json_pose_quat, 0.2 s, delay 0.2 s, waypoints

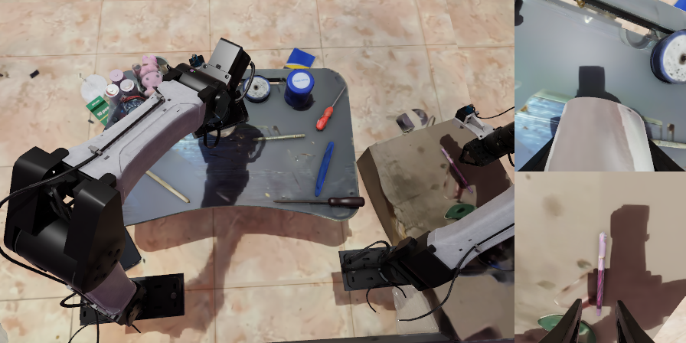R 243 -586 196, -2 0 -100, 35 -94 -1, 33. L 359 60 331, 28 -4 -96, 21 -97 10, 74. Camera 64 30 966, 25 -6 -97, -12 -99 3
{"right": {"position": [0.243, -0.586, 0.196], "rotation": [0.002, -0.984, -0.177, 0.008], "gripper": 0.033}, "left": {"position": [0.359, 0.060, 0.331], "rotation": [0.035, 0.984, 0.109, 0.136], "gripper": 0.074}}

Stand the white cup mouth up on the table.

{"right": {"position": [0.244, -0.586, 0.196], "rotation": [0.002, -0.985, -0.175, 0.006], "gripper": 0.032}, "left": {"position": [0.339, 0.065, 0.318], "rotation": [0.040, 0.983, 0.166, -0.064], "gripper": 0.064}}
